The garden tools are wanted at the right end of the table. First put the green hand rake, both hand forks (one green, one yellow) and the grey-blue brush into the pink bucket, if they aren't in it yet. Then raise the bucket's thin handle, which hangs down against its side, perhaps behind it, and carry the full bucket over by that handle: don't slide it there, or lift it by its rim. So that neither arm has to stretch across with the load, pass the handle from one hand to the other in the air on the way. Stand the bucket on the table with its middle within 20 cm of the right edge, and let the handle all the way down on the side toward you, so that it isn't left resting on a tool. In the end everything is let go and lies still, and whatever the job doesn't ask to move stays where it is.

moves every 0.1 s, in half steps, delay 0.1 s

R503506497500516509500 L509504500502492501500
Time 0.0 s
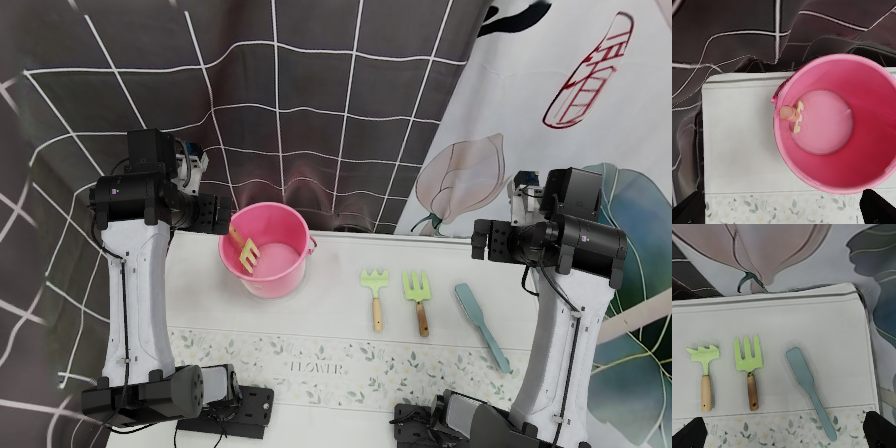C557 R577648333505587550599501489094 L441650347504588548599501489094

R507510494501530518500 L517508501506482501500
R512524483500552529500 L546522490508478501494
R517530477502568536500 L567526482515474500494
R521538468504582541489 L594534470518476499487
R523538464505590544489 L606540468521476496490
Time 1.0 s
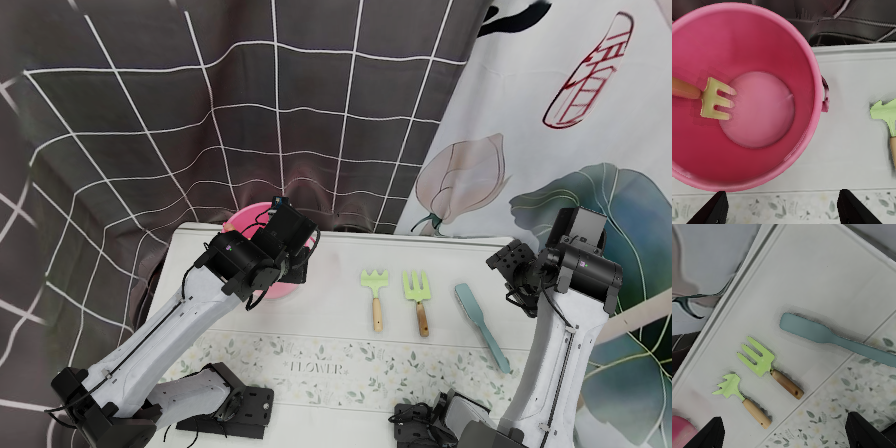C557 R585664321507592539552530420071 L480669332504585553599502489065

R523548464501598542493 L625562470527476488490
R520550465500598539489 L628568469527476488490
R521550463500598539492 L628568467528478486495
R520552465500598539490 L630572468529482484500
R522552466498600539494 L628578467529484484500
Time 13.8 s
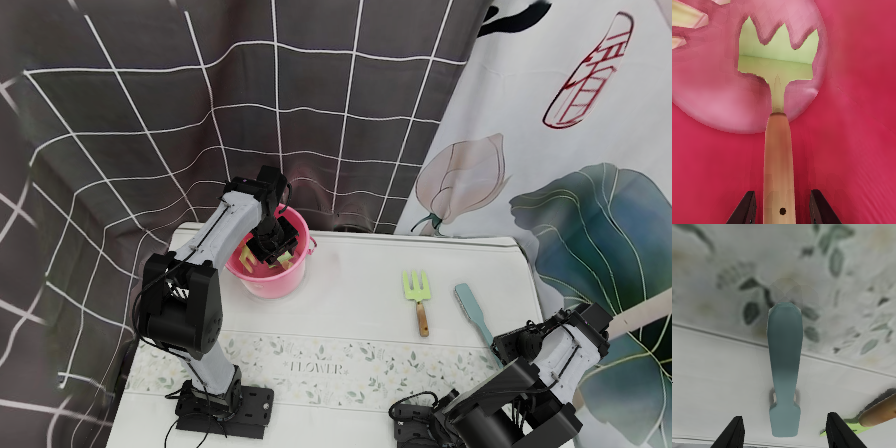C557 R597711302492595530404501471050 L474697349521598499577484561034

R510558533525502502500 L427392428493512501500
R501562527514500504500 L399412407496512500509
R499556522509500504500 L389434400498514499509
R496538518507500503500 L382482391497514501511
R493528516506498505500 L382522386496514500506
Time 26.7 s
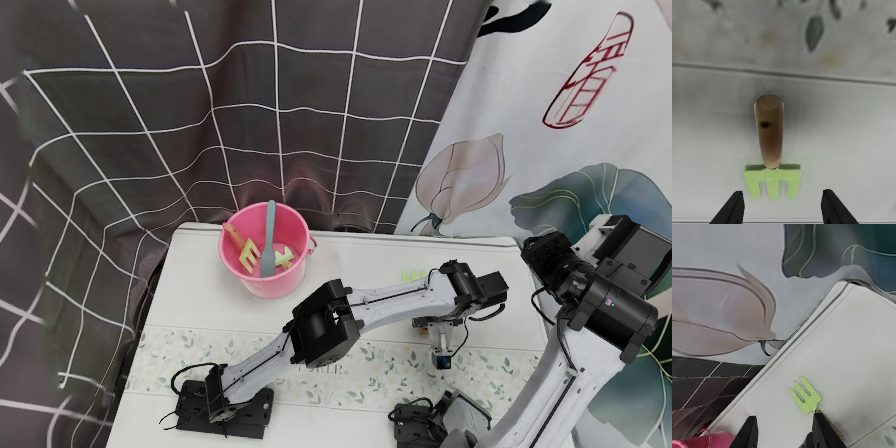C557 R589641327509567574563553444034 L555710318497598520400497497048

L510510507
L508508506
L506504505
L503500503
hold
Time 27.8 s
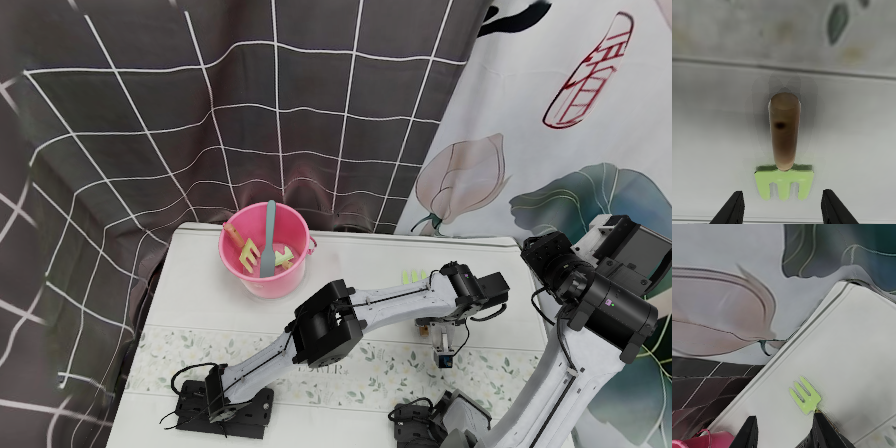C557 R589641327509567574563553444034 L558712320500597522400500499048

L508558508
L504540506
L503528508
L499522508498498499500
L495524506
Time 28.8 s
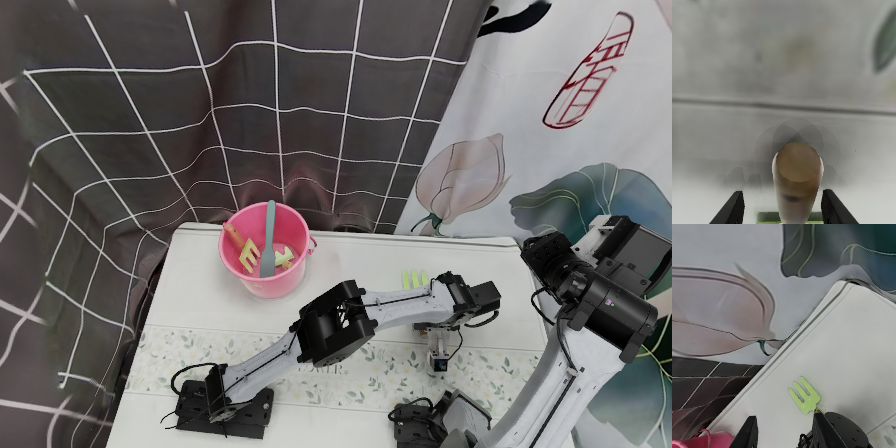C557 R589642326509567573563553443034 L559724320500597522400500500048

L487518505
L489514504
L491510505
L491508505
L491508505
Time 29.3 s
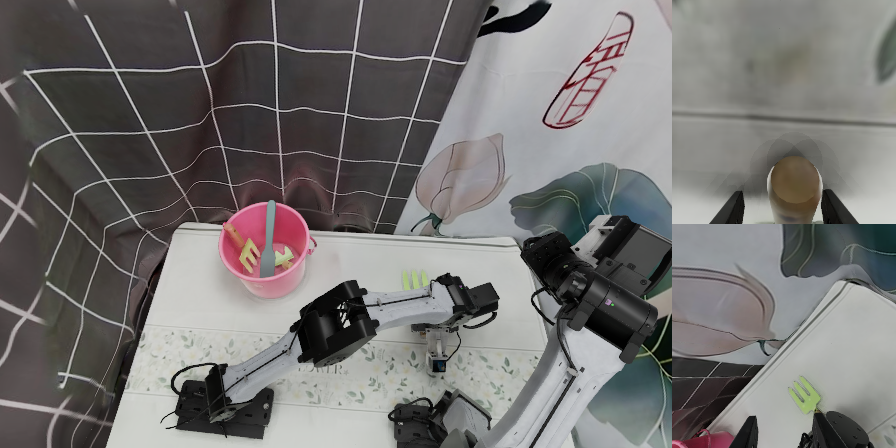C557 R589642326509567573563553443034 L559725320500597522400499501048

L491508505
L493504506
L494504504
L496504500
hold
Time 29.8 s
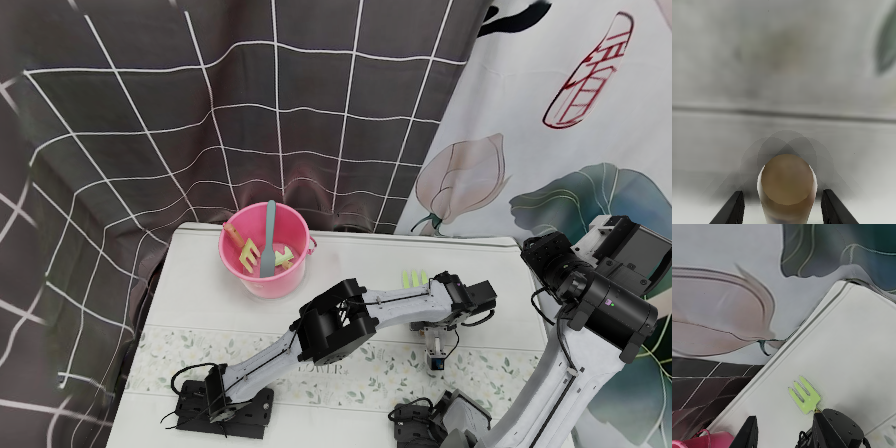C557 R589642326509567573563553443034 L558726321499598522400499499048

hold
hold
L499500497499500502460
L498500499499500502460
L496500498499500502470
L498500499499500502479
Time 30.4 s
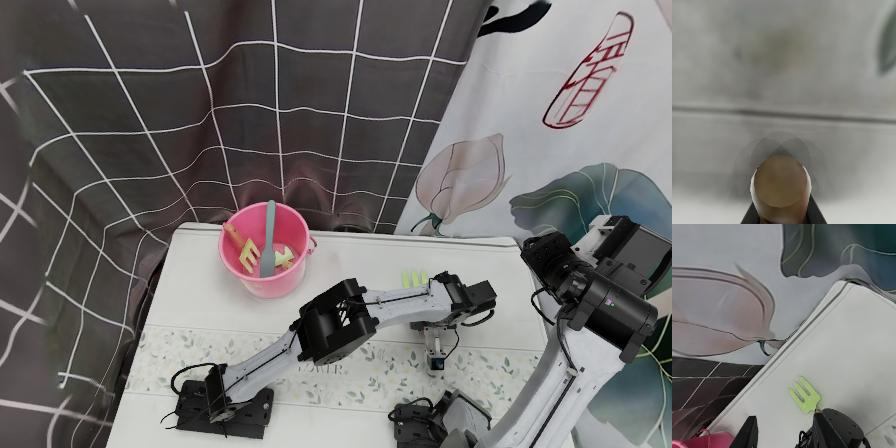C557 R589642326509567573563553443034 L558726322499597522400499499021

L498500499499500502479
L498500499499500502479
L487484494497500507490
L475466491496500514490
L475428498499490508490
L482392507505480498490
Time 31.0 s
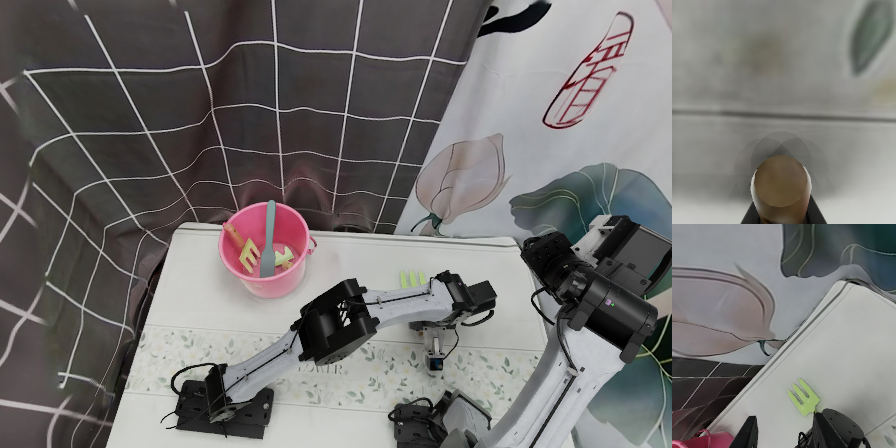C557 R589642326509567573563553443034 L556725321494598521400494500021

L473364527513462486490
L457344542518446475490
L435332557525434469490
L421330564528428466490
L414346560528428466490
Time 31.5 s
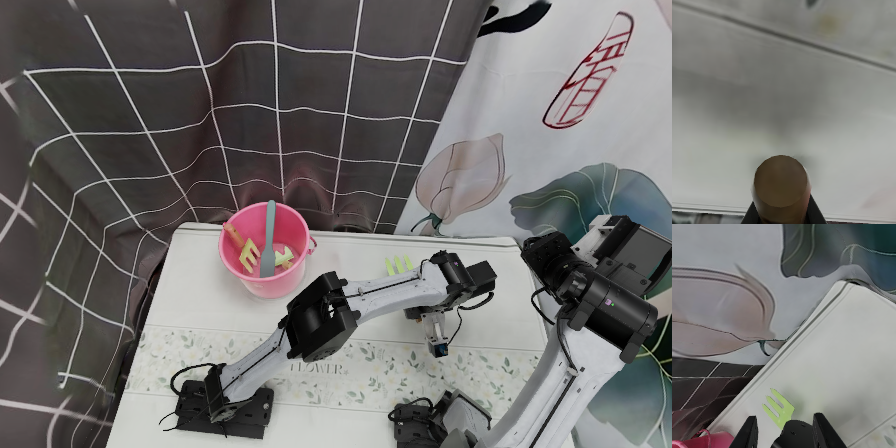C557 R589642327509567573563553443034 L548707326493597524403499476021

L413366558526428466490
L413380558527428464490
L415382559529426460490
L418384557529426454490
L420386556529426449490
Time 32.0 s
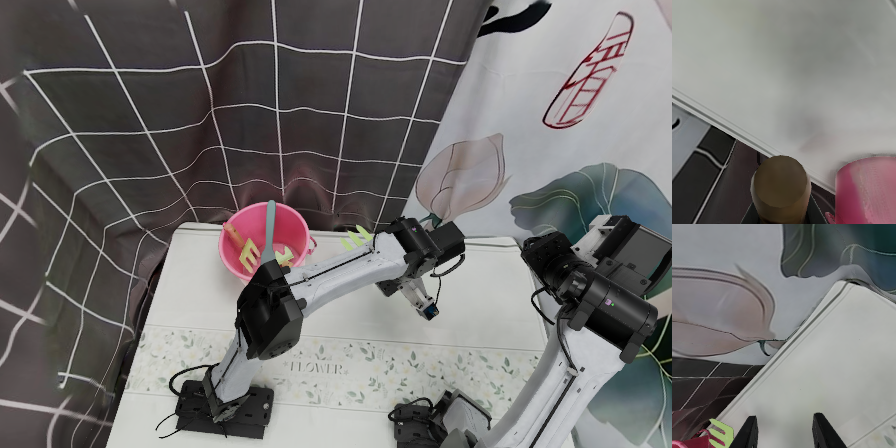C557 R589642327509567573563553443034 L531688336494594533423517438021

L425396556527426444490
L430404559526426442490
L435416557525428439490
L438424556524428436490
L442432553523428434490
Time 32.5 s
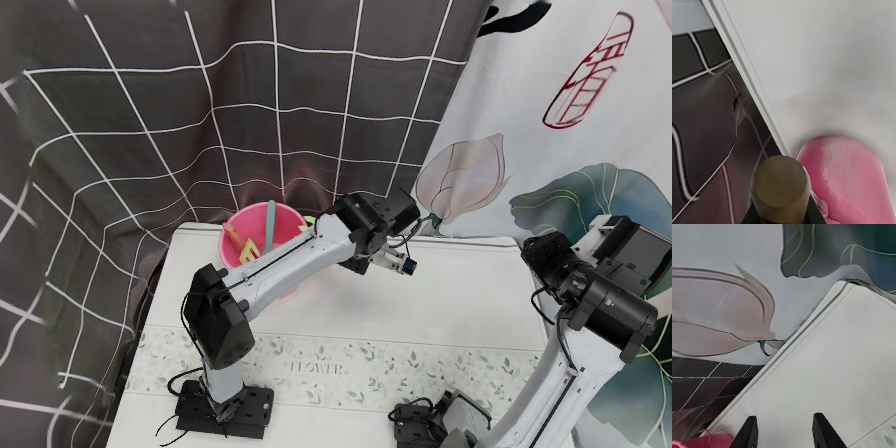C557 R589642327509567573563553443034 L512677345498591540463537415021

L449434552523430429490
L453438551521430428490
L456440550522432426490
L458444551522432426490
L458448549520432426490
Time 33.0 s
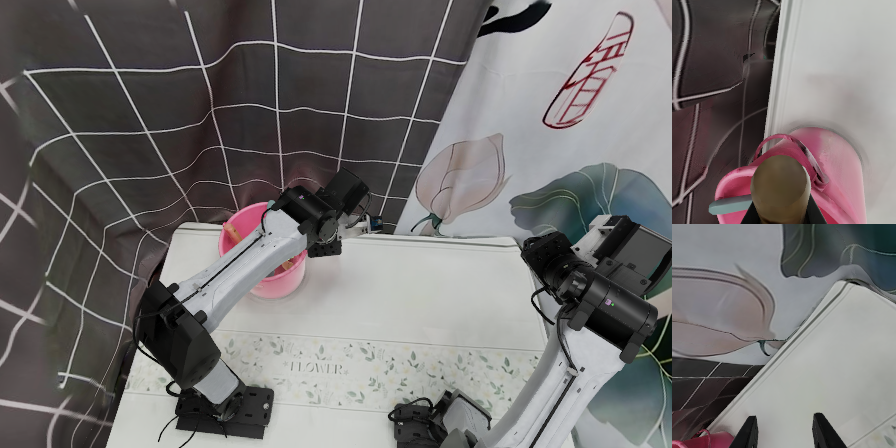C557 R589642327509567573563553443034 L496674353504589545515544412021

L462452551521434424490
L464454552521434424490
L464462552523436425490
L467466555523438425490
L470488548525450439490
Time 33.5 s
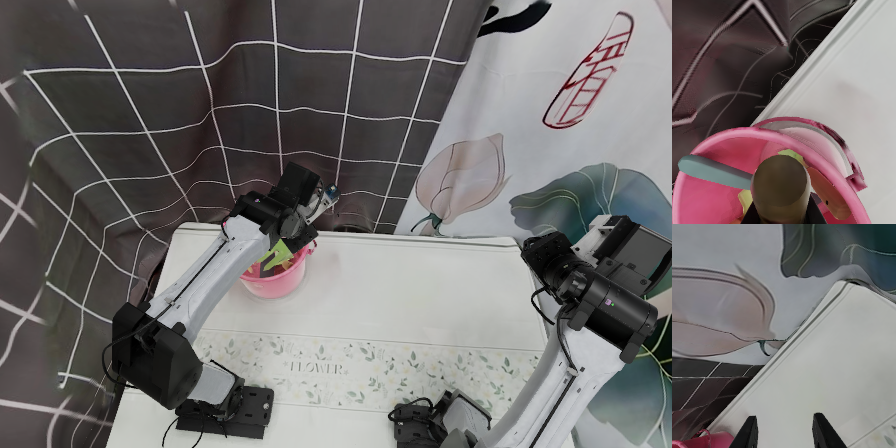C557 R589642327509567573563553443034 L483677359511586549564532430021

L472506544525462454490
L487516529525478469490
L497514521526488476490
L505496518526494481490
L507480518527496484490
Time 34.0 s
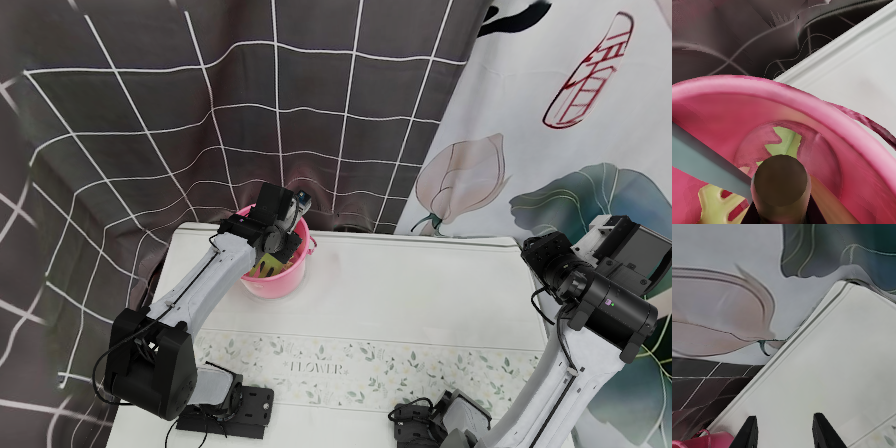C557 R589642327509567573563553443034 L475692358512586549581520444021

L507462523526496485490
L509456524524498486490
L509452524523498488490
L509450524523498488490
L509450524523498488490
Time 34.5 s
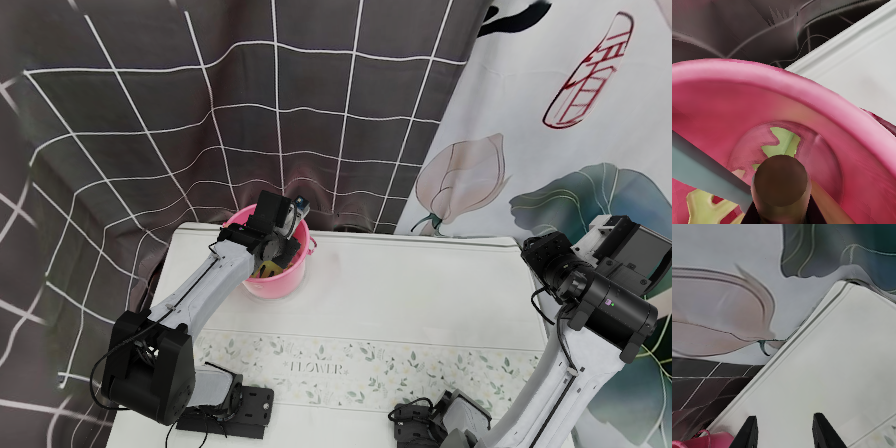C557 R589642327509567573563553443034 L474695358513586550581519445021

L509450524523498488490
L509454524520498489490
L509468519515498491490
L507484514509498495490
L503492508
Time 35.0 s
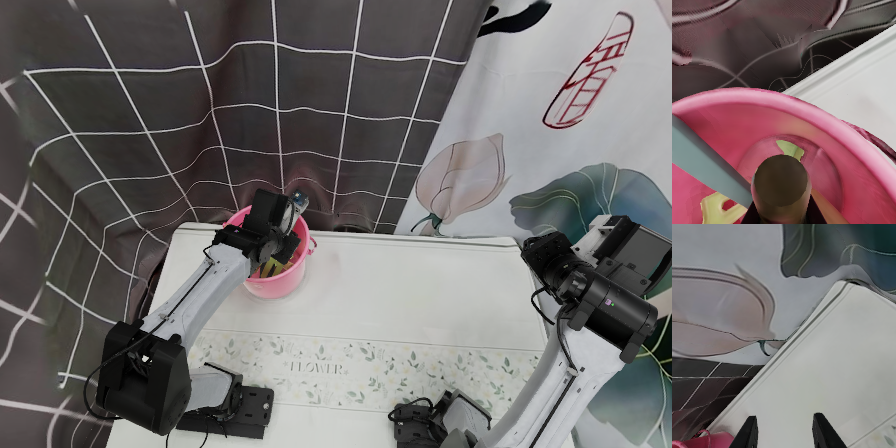C557 R589642327509567573563553443034 L475689360517581557583520447021

L502494505
hold
hold
hold
L500498500500500500514
L500498500500500500514
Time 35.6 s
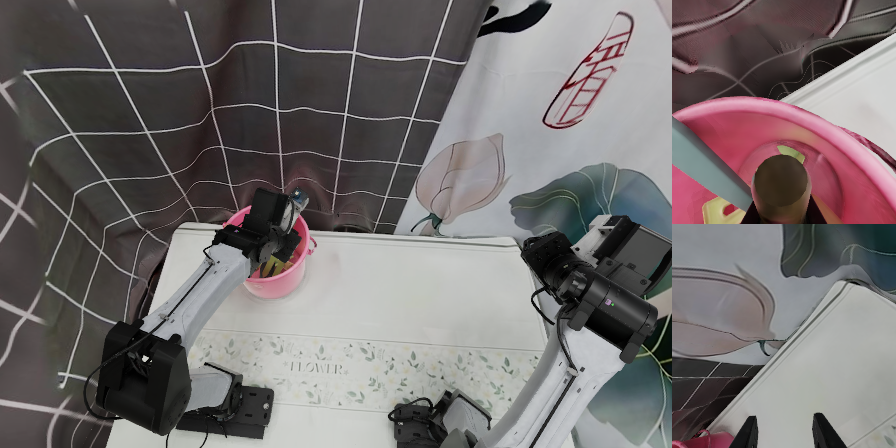C557 R589642327509567573563553443034 L476689361517580558583520448021

L500498500500500500512
hold
hold
hold
L495490482495502502500
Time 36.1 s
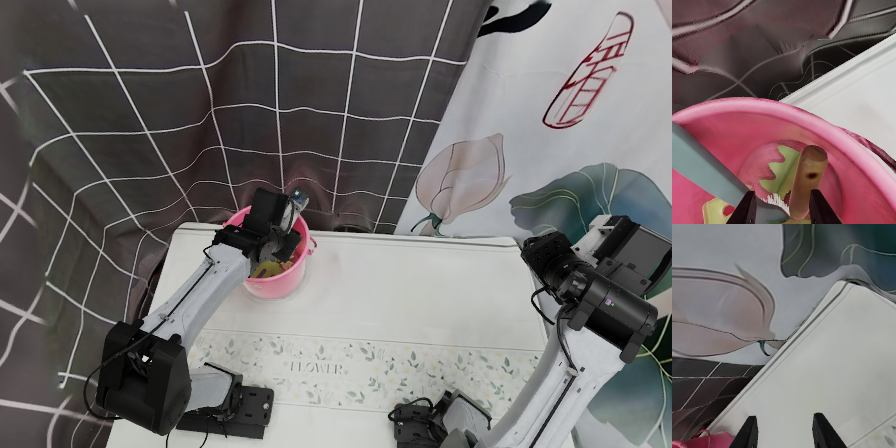C557 R589642327509567573563553443034 L476689361517580558583520448034

L490482467487502505500
L472448459491490520500
L456426456497480536500
L490438458501484557500
L528464458501492572500
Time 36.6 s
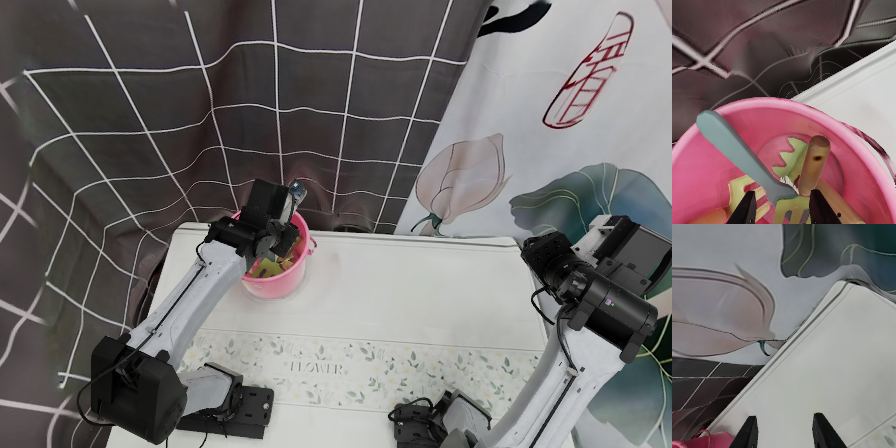C557 R589642327509567573563553443034 L474677359510579561583527452034

L551508464498498589500
L550542472495498601500
L530560481497498610489
L524558486501500612489
L507558494502504613491
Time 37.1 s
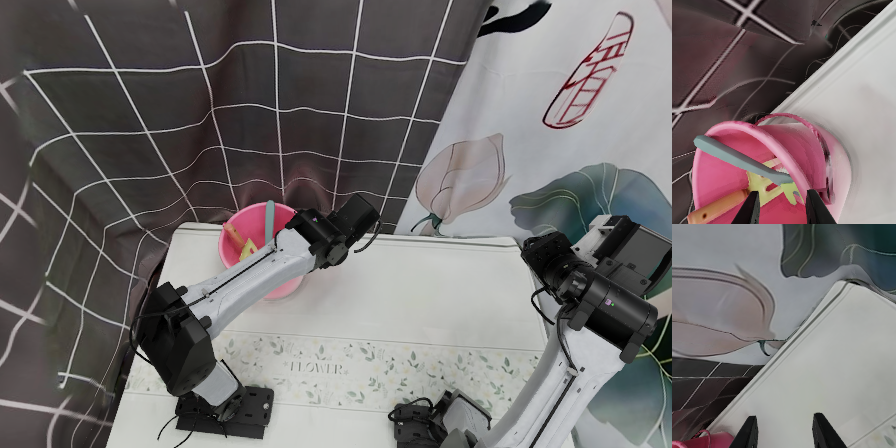C557 R589642327509567573563553443034 L493678354478575562557562446026

L500556500503508615500
L487556505499512611500
L479552508496514608500
L469540510494512592500
L469528510493512580500
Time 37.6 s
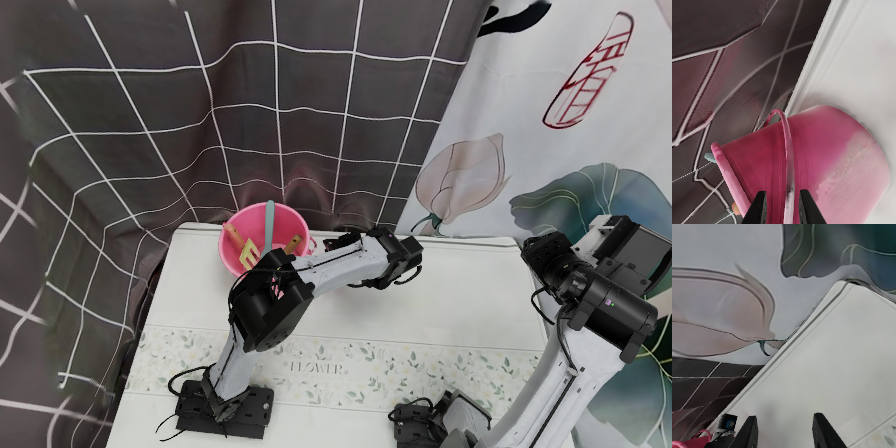C557 R589642327509567573563553443034 L499693355444553564511581443021

L471516507494510563500
L476510505493508550500
L480502500494506539500
L484498497495506531500
L482498496495506526500
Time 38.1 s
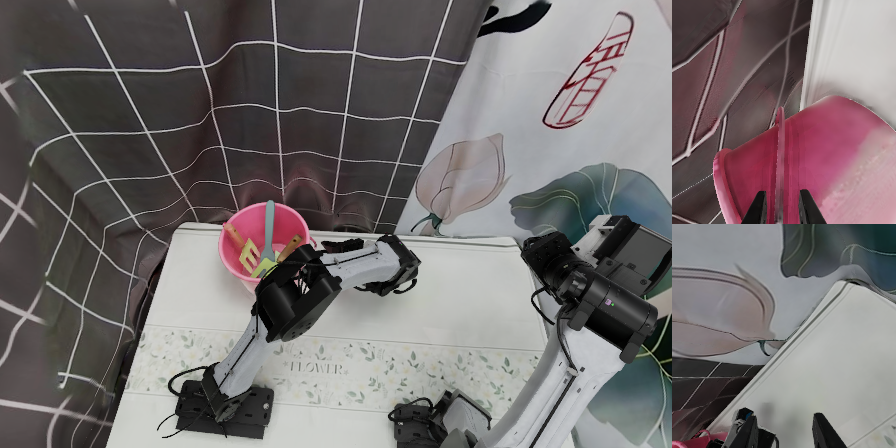C557 R589642327509567573563553443034 L497697357436540565491581441021

L483500495493504525500
L483500495493504525500
L483500495493504525500
L485502495494504524500
L487502494495502517500
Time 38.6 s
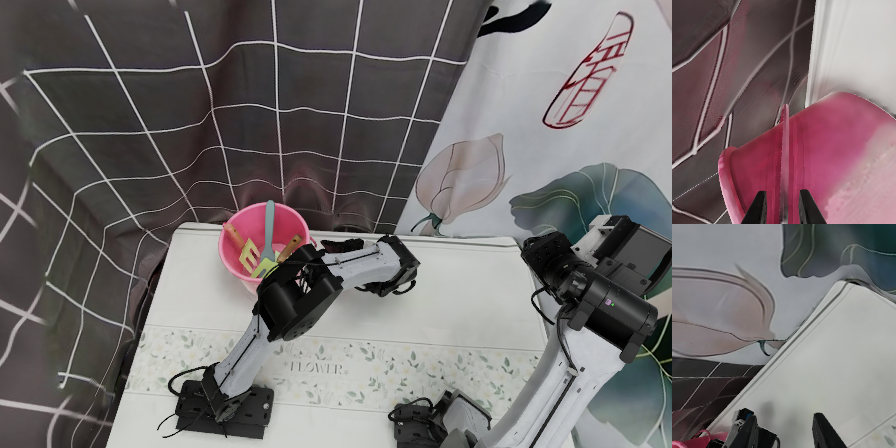C557 R589642327509567573563553443034 L496697357434537566486580441021

L490502493495502511500
L494500495497500507500
L495502496
hold
hold
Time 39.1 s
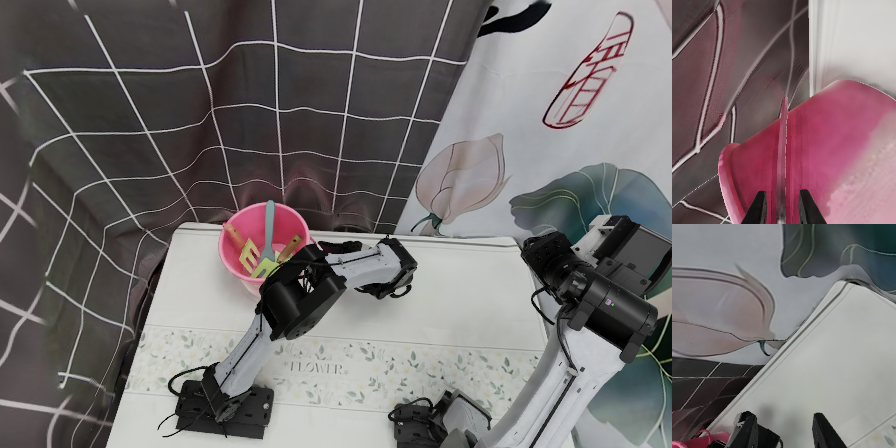C557 R589642327509567573563553443034 L495697356432534566480577440021

hold
hold
L503506512500502496500
L503512523501504494500
L493514530501504494500
L481510533501502494500
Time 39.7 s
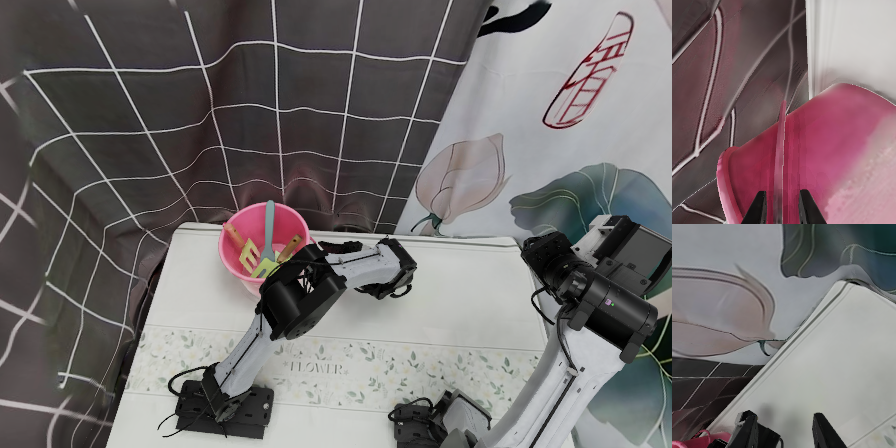C557 R589642327509567573563553443034 L495698357433534566480577439021

L478500530502500495500
L479492522503498493500
L481474518515494491495
L482458516526492492495
L488448521540490485495
